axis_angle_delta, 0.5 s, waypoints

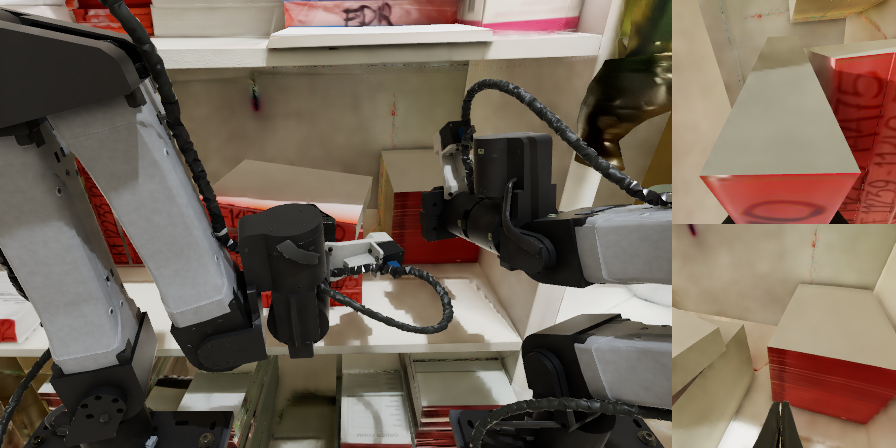R 279 -136 171, 94 24 -26, 25 -97 1, 3. L 212 41 174, 100 1 1, 1 8 -100, 34. Camera -244 3 424, 87 0 -49, 0 -100 -1

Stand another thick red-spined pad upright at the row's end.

right position: 0.0 0.0 0.0; gripper: 0.4
left position: 5.3 8.8 5.6; rotation: -0.99 -0.11 -0.10 36.8; gripper: 0.0
